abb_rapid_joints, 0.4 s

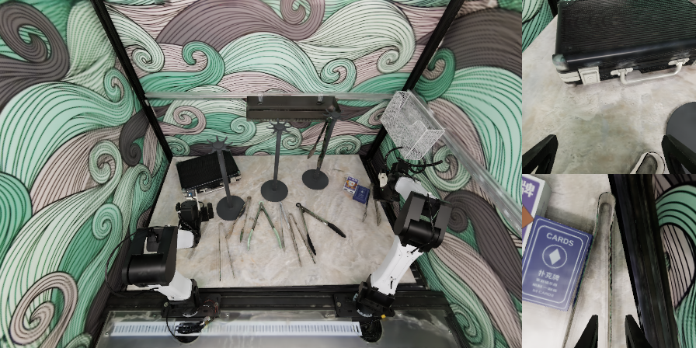R joints -24 115 84 -37 1 -13, 423 -493 63, 34 -16 -93, -20 -98 10, 24. L joints 3 90 23 35 -7 -4, 377 343 64, 85 16 -51, 18 -98 -1, 94. Camera -130 60 887, 65 0 -76, 0 -100 0
T_ROB_R: MoveAbsJ [-23.8,115.3,84.0,-37.1,0.7,-13.4], vmax, fine, tool0;
T_ROB_R: g_MoveTo 23.8;
T_ROB_L: MoveAbsJ [3.2,89.7,23.4,35.0,-6.8,-3.6], vmax, fine, tool0;
T_ROB_L: g_MoveTo 93.8;

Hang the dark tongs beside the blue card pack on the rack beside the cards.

T_ROB_R: MoveAbsJ [-24.0,116.0,85.0,-36.9,0.1,-14.5], vmax, fine, tool0;
T_ROB_R: g_MoveTo 23.9;
